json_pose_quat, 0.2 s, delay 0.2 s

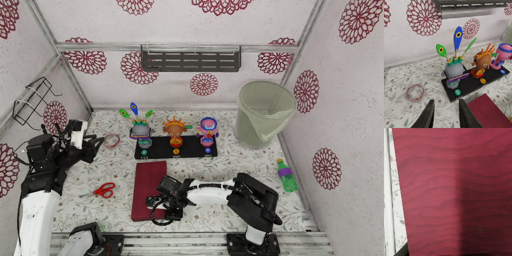R 124 31 21, -4 36 -93, 100 0 -4, 59. L 298 286 306, 87 -37 -34, -39 -92 1, 30. Camera -134 -58 887, 64 -1 -77, -1 -100 1
{"right": {"position": [0.124, 0.031, 0.021], "rotation": [0.142, -0.699, -0.692, -0.114], "gripper": 0.059}, "left": {"position": [0.298, 0.286, 0.306], "rotation": [0.116, 0.802, -0.160, 0.563], "gripper": 0.030}}

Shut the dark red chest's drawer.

{"right": {"position": [0.123, 0.062, 0.031], "rotation": [0.140, -0.727, -0.653, -0.158]}, "left": {"rotation": [0.116, 0.802, -0.161, 0.563]}}
